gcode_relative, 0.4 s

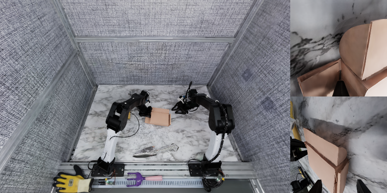R 397 -165 65, 6 72 -69, -7 -69 -72, 47. L 376 32 15, -12 -48 -87, -12 -86 49, 0. Camera -124 72 881, 64 0 -77, 0 -100 0

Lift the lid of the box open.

T1 G91 G1 X20.7 Y11.0 Z0.6 A7.6 B-0.6 C1.6 S78.3
T2 G91 G1 X-1.2 Y3.8 Z6.3 A0.2 B0.5 C0.0 S0.0
